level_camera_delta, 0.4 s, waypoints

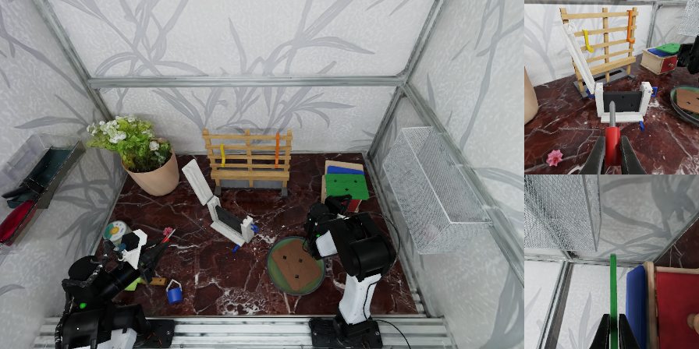R 289 745 495, 77 0 64, 6 100 -6, 6. L -287 668 297, 57 21 80, 82 0 -58, 12. Camera 898, -1 78 63, 100 1 0

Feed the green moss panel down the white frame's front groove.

R447441449493471472494 L500500500500500500488
